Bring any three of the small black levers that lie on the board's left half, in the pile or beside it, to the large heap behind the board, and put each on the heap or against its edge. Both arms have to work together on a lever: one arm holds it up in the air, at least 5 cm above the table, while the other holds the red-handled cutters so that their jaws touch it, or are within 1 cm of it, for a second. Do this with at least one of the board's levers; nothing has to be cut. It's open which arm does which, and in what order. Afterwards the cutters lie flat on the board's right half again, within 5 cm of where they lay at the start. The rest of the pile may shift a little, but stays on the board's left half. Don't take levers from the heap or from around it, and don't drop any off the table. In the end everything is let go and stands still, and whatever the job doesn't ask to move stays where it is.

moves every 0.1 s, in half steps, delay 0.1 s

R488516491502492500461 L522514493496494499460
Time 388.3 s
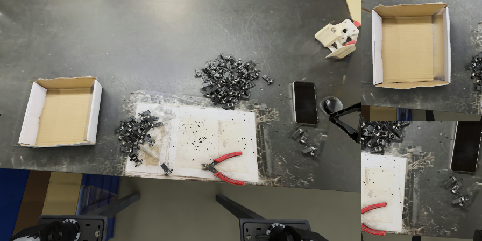C573 R584575270498590543600504498094 L407572272500589546600500500093

R476532481504482501461 L542526488492490498460
R465540475508474502479 L563538479491484496463
R456530477516468502500 L566538475491476496484
R453522484520466503500 L560536474493470496491
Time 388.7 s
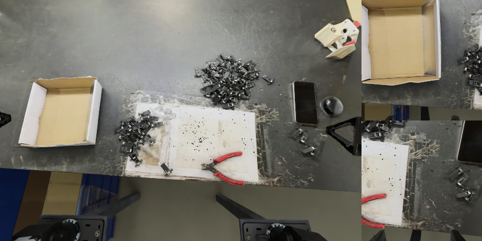C573 R582583265495592539600505503056 L416577271501591541600499500043

R452524488519464505500 L557536477493466496500
R451526490519462505500 L557538477493464496500
R451528490517462504500 L557538477493464496500
R449528489517462504500 L557538477493464496500
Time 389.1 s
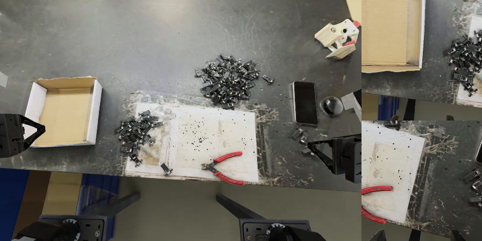C573 R576590260487590541598506517056 L429584267500594535600498507039

R449528489519462505500 L555540479491462496500
R450528487519462505500 L557544479491464496500
R450528485519462505500 L559548480488464497500
R450526487519462505500 L561550480488464497500
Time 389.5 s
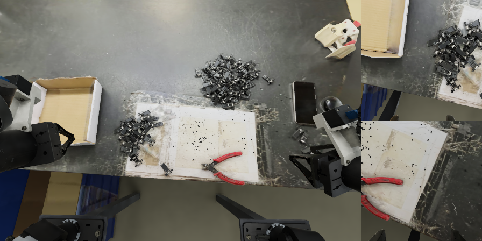C573 R569598255478589541594507535056 L442591262499595530598495519039

R450528487517464506500 L558546482488464497500
R450530485517464506500 L559548480488466499500
R449530483517464506500 L559548478488466499500
R449530483517464506500 L559550478488468499500
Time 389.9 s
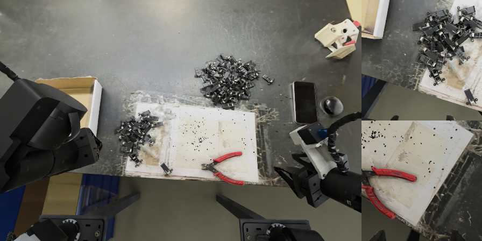C573 R564605251472587540588507547056 L453598260498597524596494529039

R449528483518464509500 L557552477488468499500
R451530483516464508500 L557554477486468498500
R451530483516464508500 L560556474486470498500
R449530483516462508500 L561560472484470498500
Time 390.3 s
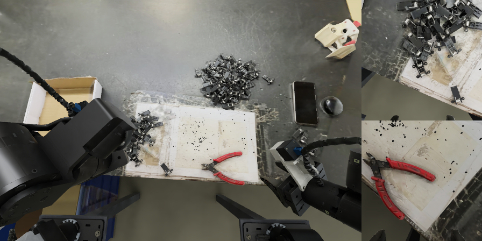C573 R558613247464585537579507560056 L464605257497598519592495539039

R449530483516464508500 L561562472484470496500
R449530483516464508500 L557562471482470498500
R449530483516464510500 L557564471482472498500
R449530483516466510500 L557566471482472498500
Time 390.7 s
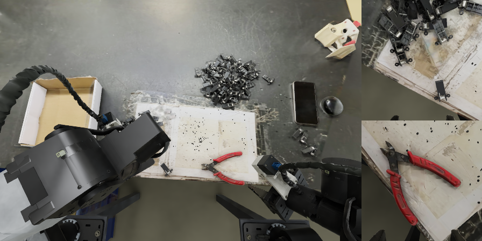C573 R552621242457584534568506573056 L475614254498599513587495549039

R451526483516468510500 L552562472484474498500
R461512492514476510500 L533544477488480499500
R466508496514478510500 L526538480488482499500
R468506498512480509500 L519534480487484501500
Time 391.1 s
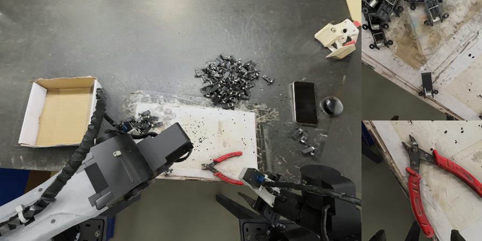C573 R546627238451582530558504581056 L484622252501600508582495557039

R467510492512478509500 L520536478487484503500
R469506492510480509500 L516536477488488505500
R472502495510484509500 L513528481489488503500
R474498497510486509500 L508522484491490504500
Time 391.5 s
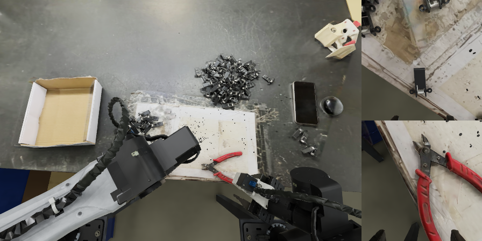C573 R544630237449581528551503586056 L488627250502600505578495562039

R476498498510488509500 L506520485491490504500
R478498498508488508500 L504520484490492506500
R480500497506488508500 L504518483490494506500
R480500497506490508500 L504518484490494506500
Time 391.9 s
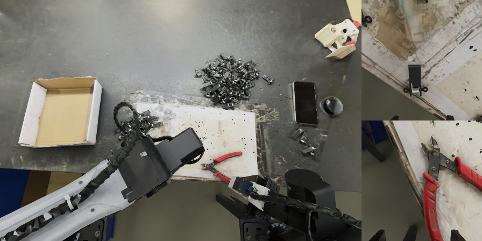C573 R542632236447580527547501588056 L491629250503600504576496564039

R482498498506490508500 L502512486492494506500
R484494500506492508500 L499508487495496505500
R485488502506494508500 L497504489495496505500
R485488502504494507500 L494502490495496505500
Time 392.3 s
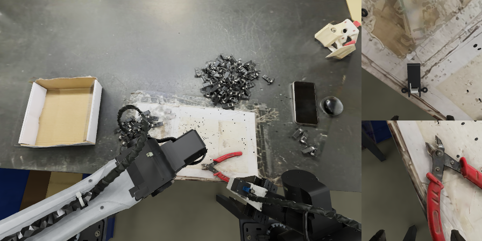C573 R541633235446580527546501589056 L492631249503600502576496565039

R485488500504494507500 L492502490494496507500
R487490501504494507500 L492502490494498507500
R489490501504496507500 L492502490494498507500
R492492500503496505500 L492500492495500505500
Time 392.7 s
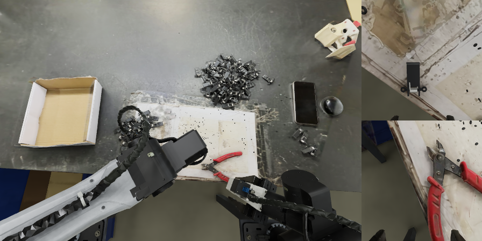C573 R540632235445579527545501590056 L492631249502600502575497566039

R496496499 L494500492
L495500497
L498500500
hold
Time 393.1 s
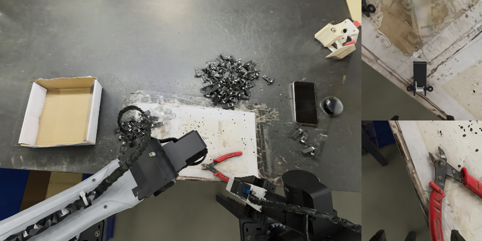C573 R539631235443577527543501590056 L491631248500600500575500566039

hold
hold
hold
R490510514 L504520493
R481520526 L508538485
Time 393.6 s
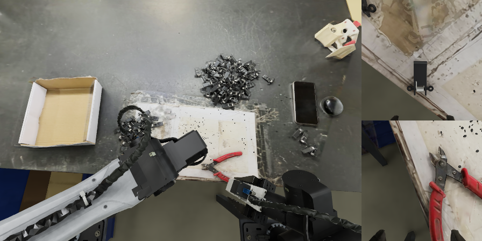C573 R539631236442577527543500590056 L491631248500600500575500566039

R481520524 L508538485
R484526529500506500500 L503546488
R488522532504510501500 L501544496502500500500
R490526532504510499500 L500544500
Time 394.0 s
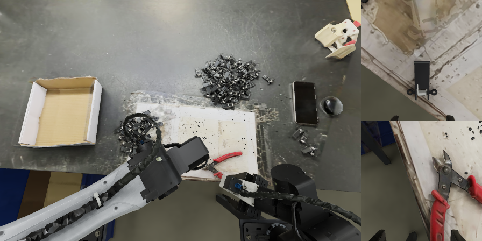C573 R536635237442578523540503591056 L492636246500600499576501565039

R493520527504508499500 L500534500
R496516524504508499500 L500530500
R498514522504508499500 L500526500
R499516518502508499500 L498530500
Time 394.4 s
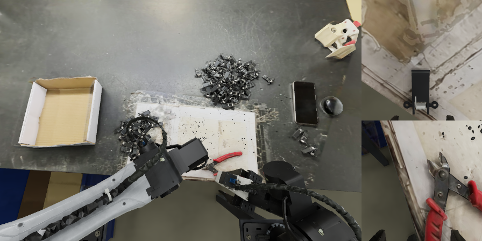C573 R535639240442578524541503591056 L492640246500600499576500565039

R500518516503506497500 L496530499
R501514513503506497500 L496524499
R503514511503506497500 L496522499
R503516511502506499500 L496524499
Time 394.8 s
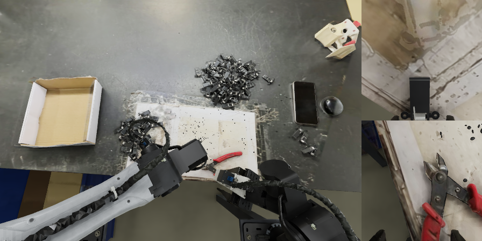C573 R534641241442578524541502591056 L492643246500600500576500565039

R503512511502506499500 L495522497
R504510509500506498500 L493520496
R504504509500506498500 L495514497
R504504507500506498500 L494512499
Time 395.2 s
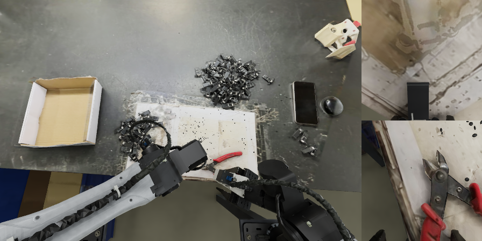C573 R534643241442577525541502591056 L493644246501600500576500565039

R507504506500506498500 L492512498
R507504506499506498500 L492512498
R507504504499506496500 L492510498
R505504503 L496506499
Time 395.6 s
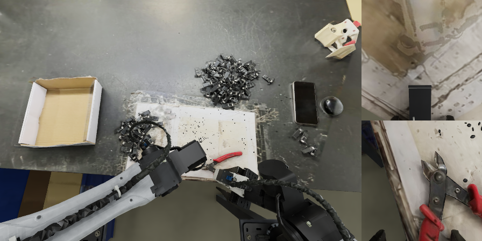C573 R534643241442577525542502591056 L492645246500600500576500565039

R503502503 L496506499
L496504499
L496506499
L496504499
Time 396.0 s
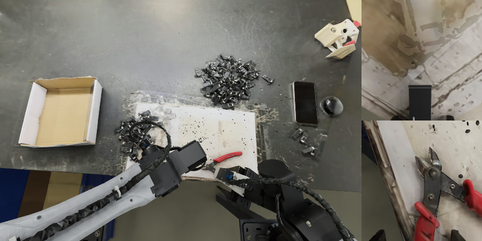C573 R535643242444578527544501590056 L492645246500600500575500566039

L496500499
L496494499
R498498500500498502460 L496496499500500500462
R498498500500500502460 L496496499500500500462
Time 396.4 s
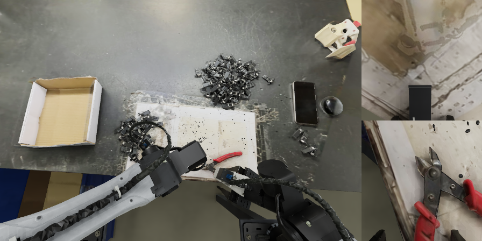C573 R535643242444578527544501590046 L492645246500600500575500566028

R498498500500500502464 L494496499500500500484
R499500498500500502481 L494494499500500500487
R499500498500498502482 L494494499500500500487
R499500498500498502482 L494496499500502500487
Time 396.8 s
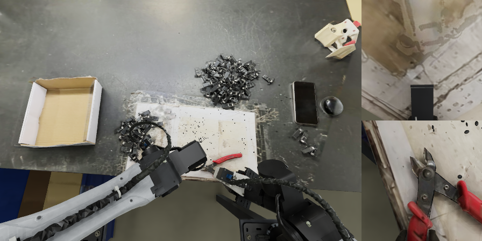C573 R535643242444578527544501590019 L492645246501600500575499566014

R499500498500498502482 L494496499
R499496498 L496470499
R500492498 L496446499
R500486498 L498434501505514497490
R500478500 L506424508513526489490
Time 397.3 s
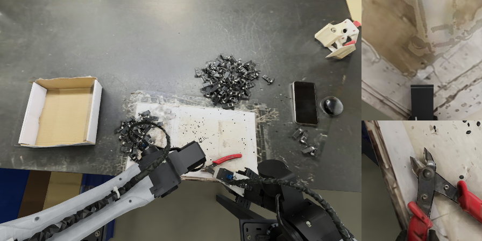C573 R534643242443578526544502590019 L491644245498600499576502565014

R498468501 L512428511521538483490
R497458505 L511440513525546482490
R496448509 L507454514527550484490
R496444507504502501490 L510460519529552483490
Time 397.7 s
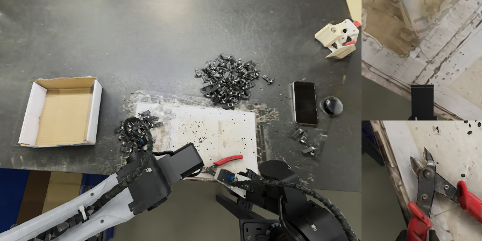C573 R535640241443578525544502590019 L491635245505600505585493553014

R497444505 L516460525532554481490
R499444504500506500490 L522456528533554477490
R501444504499506498490 L525456533533554477490
R501446502499508498490 L526456536533554477490
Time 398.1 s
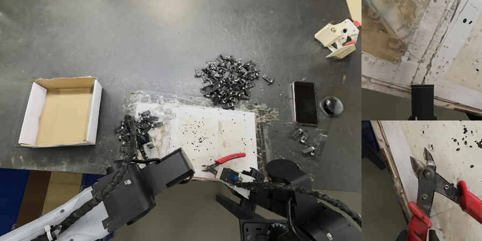C573 R534633242443577527545502590019 L490633245514598513594483530014

R503446505501508496490 L525460539533554477490
R504446507501510496490 L526460544535554476490
R504448516501510496490 L527462546534554473490
R503448521503510497490 L532460543534556473490
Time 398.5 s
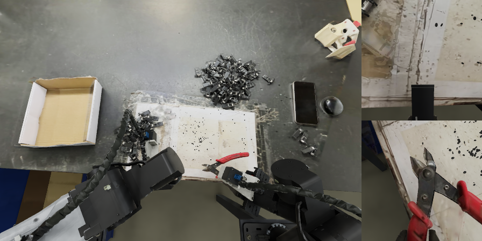C573 R534626242443578528547503588019 L489631248524595519597475504014

R501454527503510497490 L535460542532556471490
R500460533503510497490 L537460540532558471490
R498470539501510496490 L539460541535558470490
R499476543503510497490 L541458541535558470490
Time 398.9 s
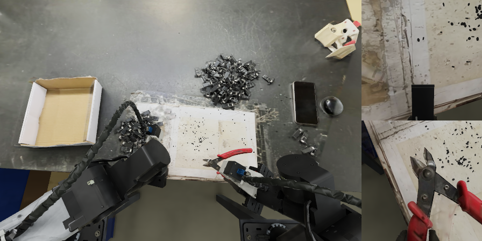C573 R533620245444578529549502587019 L489630253536591521593469479014

R497476543504508499490 L543456542535558468490
R493476544506506500490 L545452540535560468490
R487470544510506501490 L548450539537560466490
R482468545512504501490 L551450536537560466490
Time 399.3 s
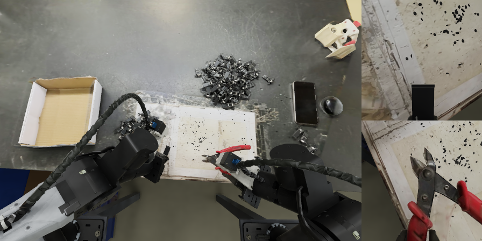C573 R532621248446580526551506586019 L490630257548586520582465455014

R481470541512506501490 L552454532537560466490
R479472536512504501490 L554458530537560468490
R480472530512504503490 L554464522535558470490
R482474529512504503490 L551468517532554471490
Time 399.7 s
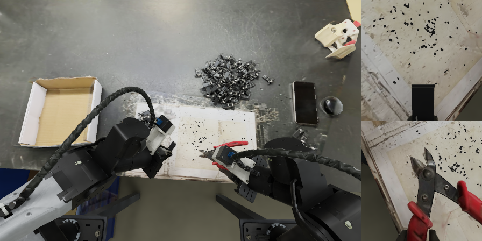C573 R530621250447580527551505586019 L494628260561578516564464432014

R485474527512504501490 L548466514529546474490
R485474527512504501490 L546466514527540476490
R487474526512504501490 L545466511524534477490
R489474526512504501490 L546464514522530477490
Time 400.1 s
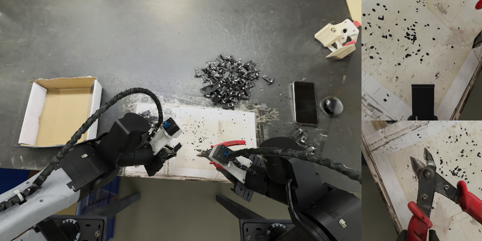C573 R529621251447580527552505586019 L497628260567574509548466419014

R489472526512504503490 L541462517520522478490
R492474525512504503490 L536460520518516480490
R492474525512502503490 L532460520517512482490
R492474523512502501490 L530460520515510483490
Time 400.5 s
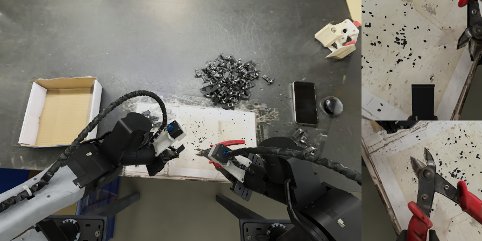C573 R528620251447580528552505585019 L499629260570571506540468414014

R492474523512502501490 L528462520512508485490
R495478519510502501490 L528462520512508485490
R497486514506502501490 L524464519512506486490
R500496506 L517474515509504490490
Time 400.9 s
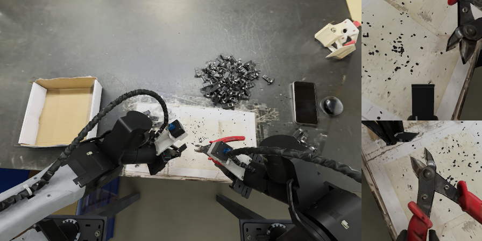C573 R527617254446578532552502585019 L501626261572569506537469412014

L508486508504502493490
L501496504
L500500502
hold
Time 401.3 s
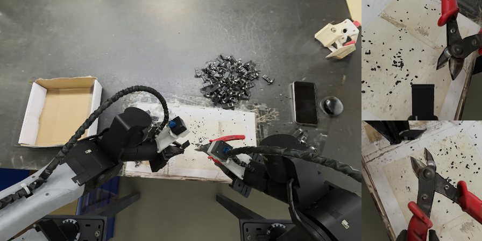C573 R527617254446578532553501585019 L503624262576565507534470411014

L499504498
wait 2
R496500501
R489500503
R486498507
R482498508
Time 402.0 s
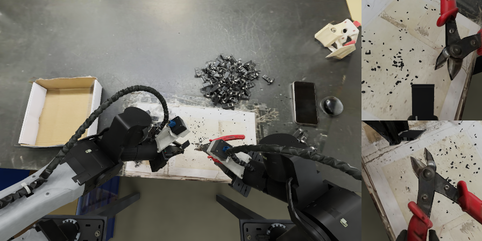C573 R527617255447578532553502585019 L503624262576565507534470411014

R482496508
R482498508
R486498505
R491498502
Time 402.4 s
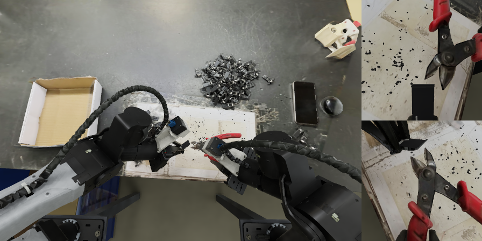C573 R524617256447578532553502585019 L503624262576565507534470411014

R496498501
hold
hold
hold
hold
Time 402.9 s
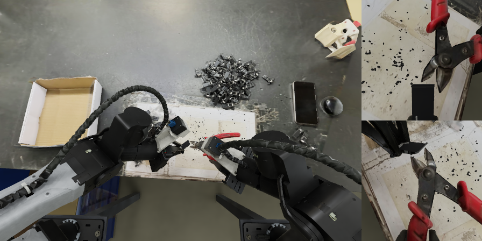C573 R524617256447578532553502585019 L503624262576565507534470411014

hold
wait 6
R513500497 L484496513
R526502494 L468490527
R536510487 L489488551507498506490
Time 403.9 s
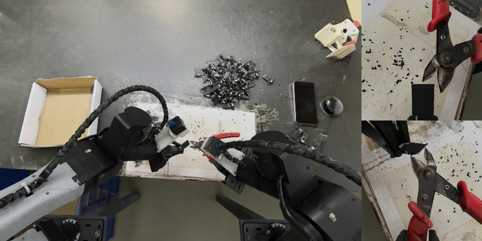C573 R524617256447578532553501585019 L502624263575566507535469411014

R541520475498494500490 L521484565515500508490
R543538461496490499490 L551482577522502510490
R533542459491488496490 L542490556518502509490
R524548454491486496490 L540498555520500511490
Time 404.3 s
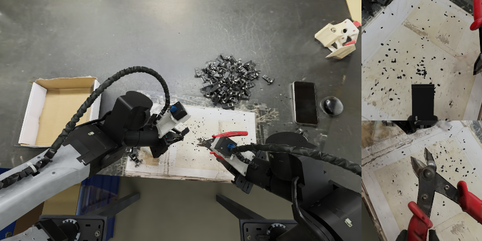C573 R530618256447577536555499584019 L505623274572568512538475411014

R518550455492486498490 L542498560521498514490
R519558451492486500490 L557496574525498515490
R514546460494488500490 L545494559522498512490
R510540469498488501490 L542496560522498512490
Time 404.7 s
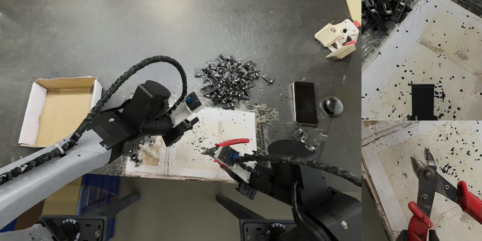C573 R532623252447578532551500586019 L511624281569571518540484410014

R506538475500488502490 L543498565521496514490
R507548471498488501490 L556498578525496515490
R506540475497490503490 L543498558519498513490
R503536478497490503490 L539500557519498513490
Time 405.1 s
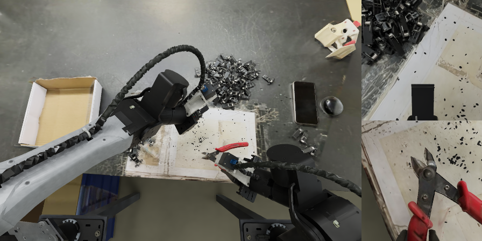C573 R534628249446579530548500588019 L518624291564572525542494410014

R502536482499490504490 L542500562521498516490
R503542480497490503490 L555500576525496517490
R503538478495490503490 L542502556519498513490
R503538480496492501490 L538506553519498515490
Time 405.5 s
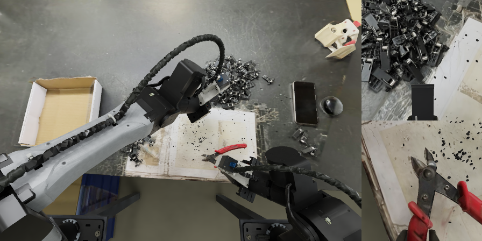C573 R534632249445578529546500589019 L526624301560573533544504410014

R501538482497494503490 L539506557518496517490
R501544482495494503490 L553502575524496519490
R502538482495494503490 L536504553519498515490
R500534484495494503490 L532522545515498514490
